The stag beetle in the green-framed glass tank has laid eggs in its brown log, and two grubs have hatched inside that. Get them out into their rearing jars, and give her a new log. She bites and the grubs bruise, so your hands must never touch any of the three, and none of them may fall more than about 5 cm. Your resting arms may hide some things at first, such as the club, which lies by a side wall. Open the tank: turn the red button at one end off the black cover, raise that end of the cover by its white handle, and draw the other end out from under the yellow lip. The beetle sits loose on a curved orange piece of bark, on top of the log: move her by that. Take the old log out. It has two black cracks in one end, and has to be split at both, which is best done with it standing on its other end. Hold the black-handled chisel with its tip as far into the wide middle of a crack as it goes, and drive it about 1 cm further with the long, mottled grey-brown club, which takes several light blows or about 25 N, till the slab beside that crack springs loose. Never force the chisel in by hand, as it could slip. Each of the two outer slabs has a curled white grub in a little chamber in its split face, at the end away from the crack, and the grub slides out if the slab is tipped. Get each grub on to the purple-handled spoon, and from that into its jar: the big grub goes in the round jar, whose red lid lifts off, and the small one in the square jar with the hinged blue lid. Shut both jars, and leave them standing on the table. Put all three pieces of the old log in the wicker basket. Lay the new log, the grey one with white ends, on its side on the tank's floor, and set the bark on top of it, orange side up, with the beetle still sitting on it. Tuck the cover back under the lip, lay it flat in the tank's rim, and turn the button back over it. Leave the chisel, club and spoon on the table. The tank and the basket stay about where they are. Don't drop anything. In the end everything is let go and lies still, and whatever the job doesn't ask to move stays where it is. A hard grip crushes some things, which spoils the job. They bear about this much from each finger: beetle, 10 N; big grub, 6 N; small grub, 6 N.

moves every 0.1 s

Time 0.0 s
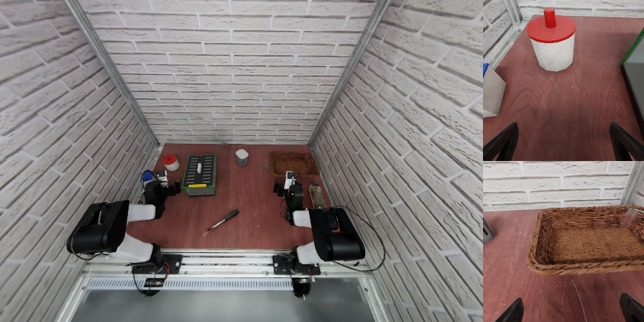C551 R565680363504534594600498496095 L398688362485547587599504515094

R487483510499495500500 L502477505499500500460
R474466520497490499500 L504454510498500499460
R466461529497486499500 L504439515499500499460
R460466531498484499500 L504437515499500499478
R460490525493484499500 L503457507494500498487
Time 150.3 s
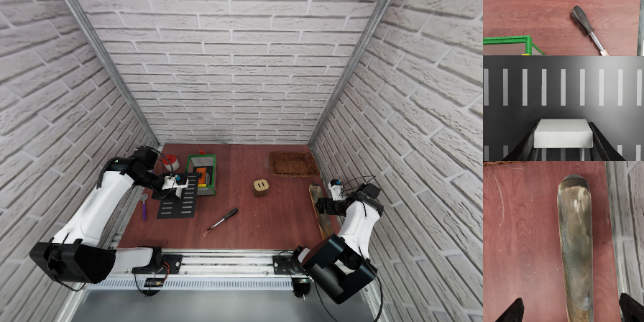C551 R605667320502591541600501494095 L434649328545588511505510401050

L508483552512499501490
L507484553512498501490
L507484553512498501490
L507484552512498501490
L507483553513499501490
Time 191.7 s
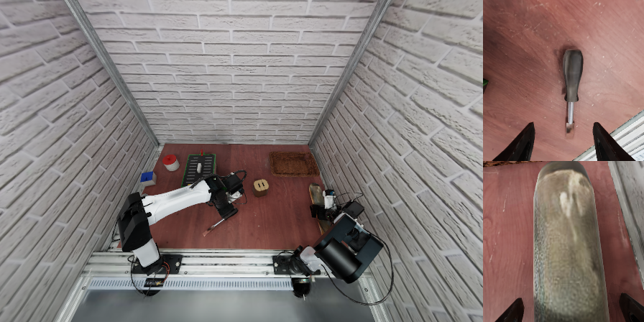C551 R611694329503577563600501494095 L482678318504600506560502420061

L503499491499502497500
L502498492499502497500
L501496492
L501494494
L501493494
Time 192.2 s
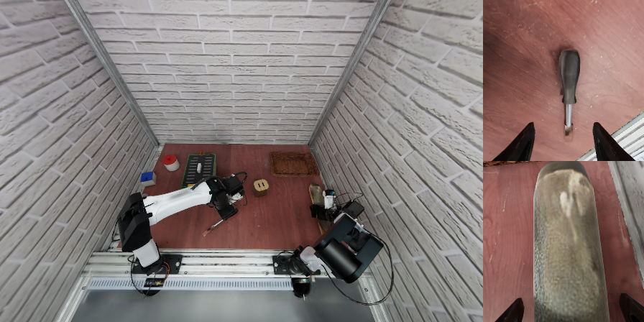C551 R611694329503577563600501494095 L482680317505600505559502419061

L501492494
L500493494
L500493494
L500492494
L500493494
L500493494
L500493494
L500493494
L500493494
L499493495
L499493497
L499494498
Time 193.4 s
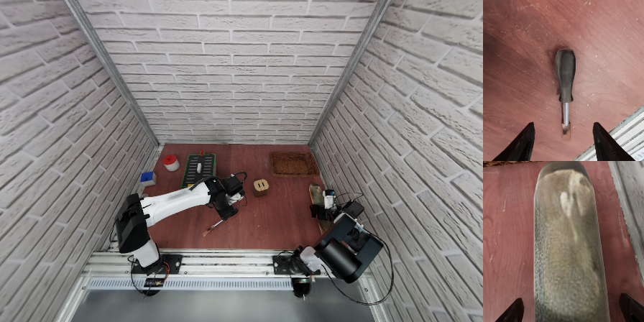C551 R611694329503577563600501495095 L483678316507600505558500419061

L499497499
L499498499
L499498499
L499498499
L499498499
L499498500
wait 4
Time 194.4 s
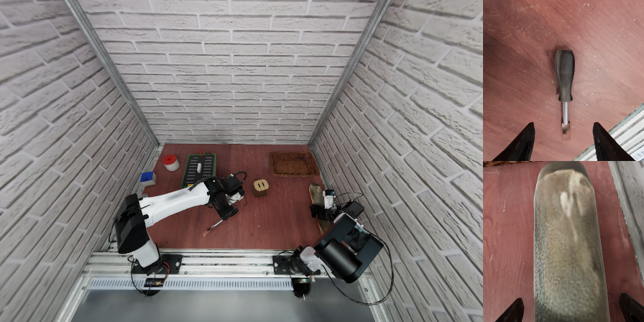C551 R611694329503577563600501495095 L483678316507600505558500419061

R500500500500500500460
R500500500500500500460
R500500500500500500460
R501500499500500500460
R501500499500500500460
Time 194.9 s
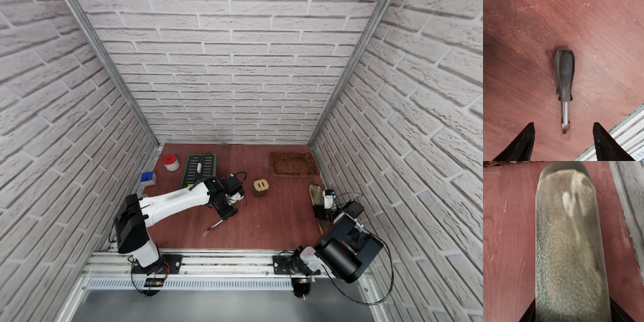C551 R611694329502577563600501495061 L483678316507600505558500419061

R501500499500500500460
L502510500
L504520500500499501500
R500485500 L504526500
R498470500 L505527501
R497456500 L506529502
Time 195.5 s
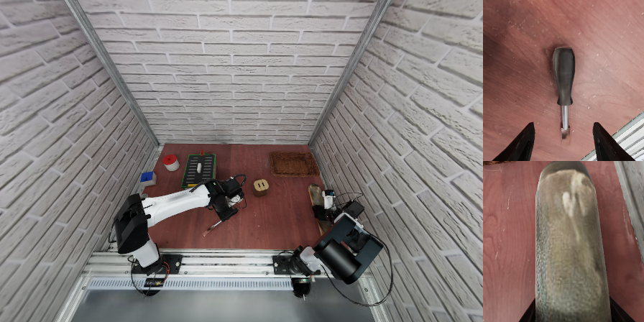C551 R609694327500580561600505494061 L482683315507600505558500418061

R502456503 L505525502
R509444510505499494490 L505526502
R511437512506499492490 L505527501
R509430511507499492490 L504530501
R508440511507499492490 L503527500
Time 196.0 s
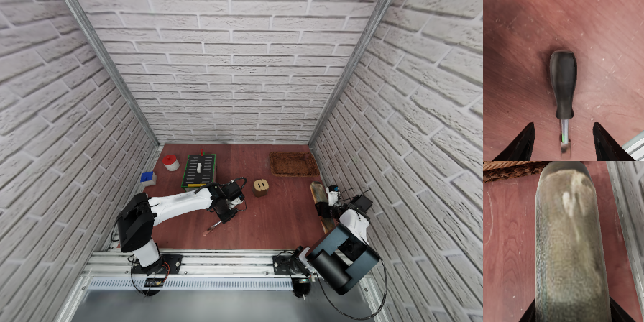C551 R608681326499581559600506494061 L483689315507600505558500418061

R505440510507499493490 L503524501
R503440509506499494490 L504522501
R502433509506499494490 L503523501
R504438510507499493490 L502521500
R495440510507499491490 L501519500
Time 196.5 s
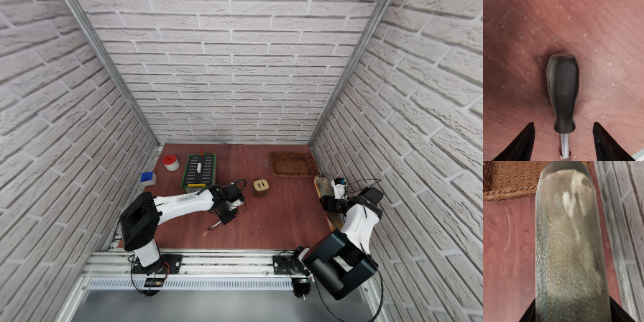C551 R608667327499581558600506495061 L483693316508600505558500418061

R484444510506500490490 L502517500
R476442510505500489490 L501518500
R472446511506501486490 L500518499
R471454512506502484490 L500517499
R469463512506504484490 L500516499
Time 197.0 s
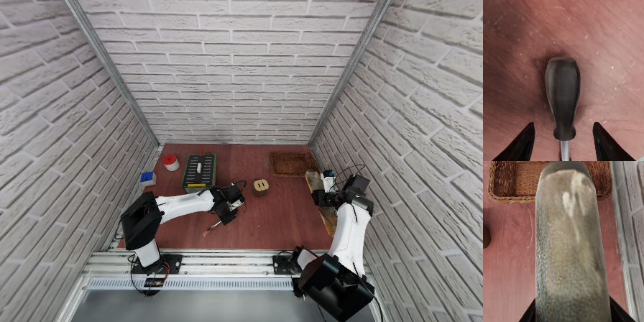C551 R593657329501583556600497502061 L484695316508599506558500418061

R483470509506506487490 L500515499
R486475509507508487490 L499515499
R484478509506509486490 L499514499
R475477512507507484490 L499513499
R484474513510507487490 L499513498
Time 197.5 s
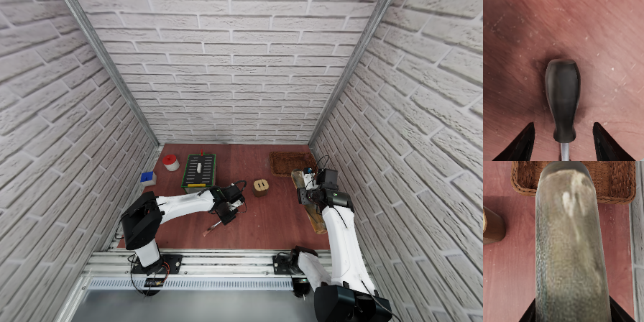C551 R579657330507586551599487507061 L484695316509599506558500418061

R489472513511510487490 L499513498
R488472514511512486490 L499513499
R480472515511510486490 L499513499
R485471517512509489490 L499513498
R493467518514512490490 L499513498
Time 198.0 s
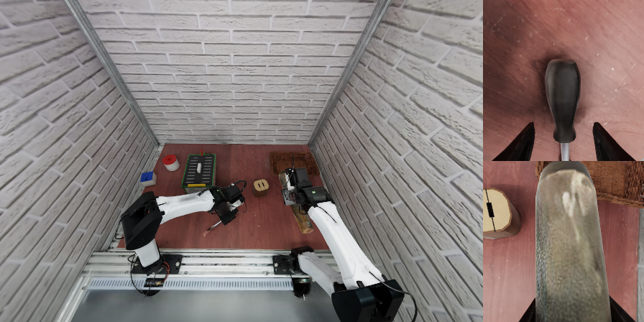C551 R564660331515587547597477512061 L484695316509599506558500418061

R497462520516512490490 L499513498
R496460521517511491490 L499513499
R495462520517509493490 L499513498
R499464518516509494490 L499511498
R502464517515508494490 L500508499
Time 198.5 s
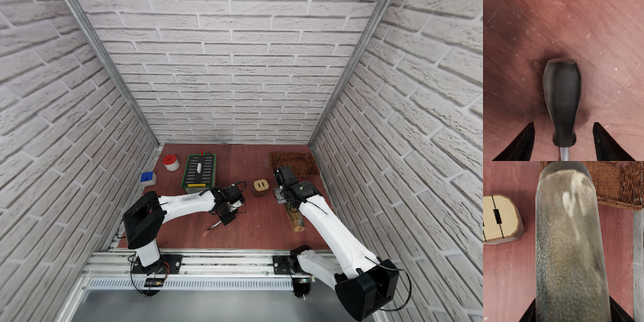C551 R558659332524585546595469508061 L484697316507600505558500418061

R502464517515508494490 L500508499
R502464517515507495490 L500508499
R501465516515507495490 L500508499
R501466516515506495490 L499508499
R504466516515506495490 L499508499
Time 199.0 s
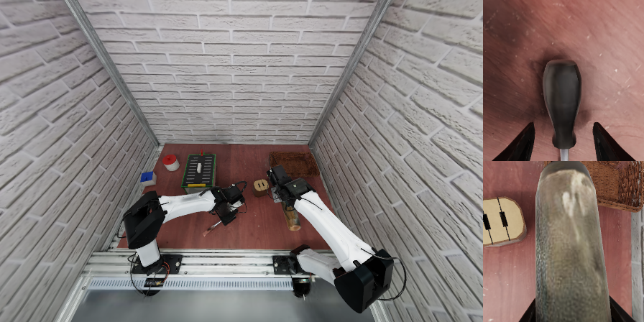C551 R555658333527585546594467507061 L484697316507600505558500419061

R506466515515506496490 L499507499
R509466515515506496490 L500505499
R509466515515506496490 L500505499
R508466515515505496490 L500504499
R508466515515505497490 L500503500
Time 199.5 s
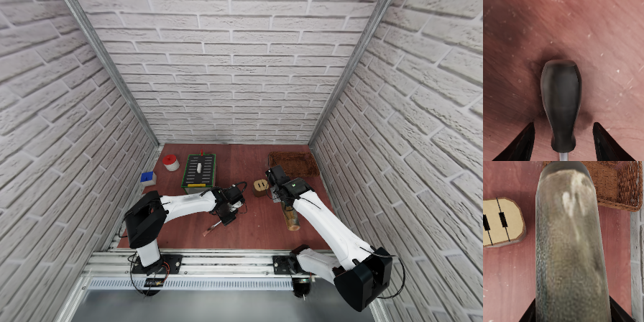C551 R555658333528585546594466506061 L484698315507600505558500419061

R508466515515505497490 L499503500
R507466515515505497490 L499503500
R508466515515505497490 L499503500
R508466515514505497490 L499503500
R508466515514505497490 L499503500
R508467515515505497490 L499502500
R508467515515505497490
R508468515514504497490
R508468515514505497490
R508468515515504497490
R508468515515505497490
R508468515514504497490
R508468515514504497490
R508468515515504497490
R508468515515505497490
R508468515514505497490
R500500500500500500490
